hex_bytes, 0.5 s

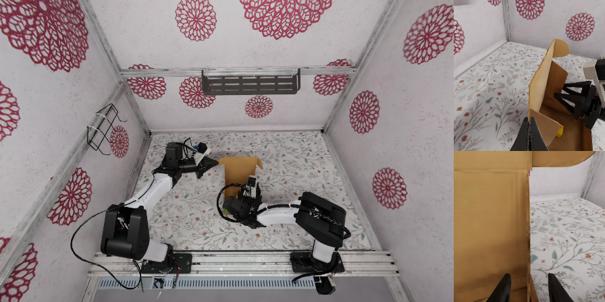R 104 773 429, 29 19 94, 96 -2 -29, 39. L -63 662 472, 91 28 31, 33 -5 -94, 2. Camera 891, -2 78 63, 100 2 0

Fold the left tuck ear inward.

7FD8058117F68007F79FC800800800800800800FFF
